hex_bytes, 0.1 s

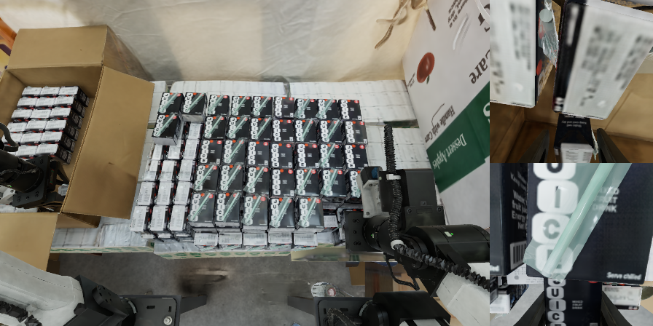R 227 539 115, 1 95 32, 100 -1 0, 47. L -426 577 201, 14 99 1, -21 2 98, 46. Camera 631, -1 90 43, 100 1 0

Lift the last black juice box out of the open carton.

8008008008008008008F38008008008008008009C0
